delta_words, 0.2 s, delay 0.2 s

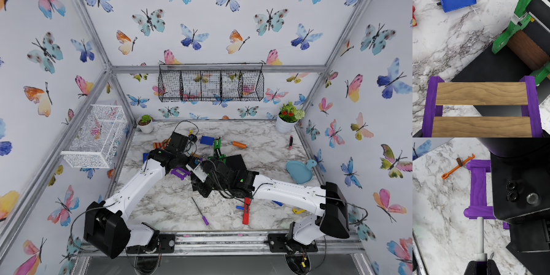R -51 674 309, -70 64 30, 51 16 84, 10. L -76 693 427, 30 82 48, 86 -1 -51, 83. Camera 881, 0 78 63, 100 0 0

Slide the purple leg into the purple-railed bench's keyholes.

R right 2 up 1 away 2 cw 1 close 10 L right 3 up 1 near 1 cw 1 tipright 1 close 41
